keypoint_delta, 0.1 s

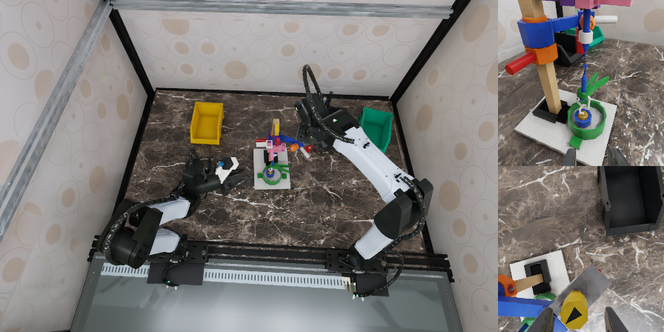R 200 745 505, 7 85 52, 97 7 -24, 39. L -25 835 410, 89 23 39, 41 0 -91, 26. Camera 978, 0 89 47, 100 0 0

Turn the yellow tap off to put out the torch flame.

R499507505494499501502501499 L500500500501500496498500505
